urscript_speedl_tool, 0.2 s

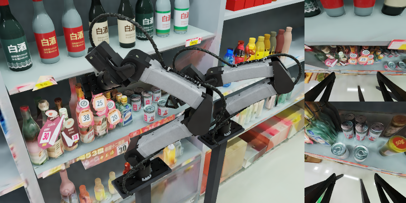R 93 661 1039, -56 69 46, 67 5 74, 85. L -194 452 818, -51 54 67, 80 1 60, 93. Camera 777, 0 54 84, 100 0 0

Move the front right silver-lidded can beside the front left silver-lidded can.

speedl(in_tool([0.000, 0.004, 0.006, -0.05, 0.00, 0.00]), a=5) # right
rq_move(23) # right
speedl(in_tool([0.000, 0.000, 0.000, 0.00, 0.00, 0.00]), a=5) # left
rq_move(0) # left
